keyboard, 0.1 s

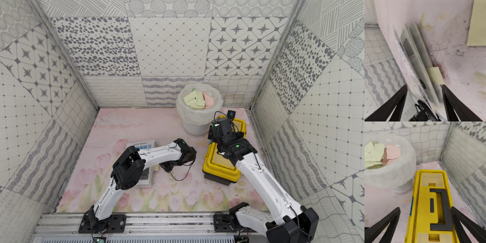R 201 614 441, 26 58 77, 95 -2 -31, 93. L -130 813 392, -62 72 31, 60 69 -39, 66. Camera 887, 0 77 63, 100 0 0

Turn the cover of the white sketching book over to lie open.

L> a2 s2 i3 q1 x1
